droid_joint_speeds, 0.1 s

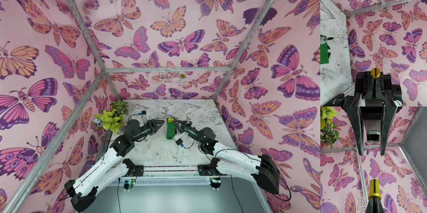R joints 49 59 31 44 -11 -87, 213 -12 357, 48 84 27, -13 -23 96, 6. L joints -41 45 51 -14 18 -74, 197 65 370, 51 -85 -13, -13 -23 97, 28. Camera -114 77 889, 65 0 -76, -1 -100 0

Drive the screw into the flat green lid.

[0.02, -0.02, 0.00, -0.02, 0.01, -0.01, 1.00, -0.05, 0.29, 0.11, 0.21, 0.02, 0.01, 0.70]
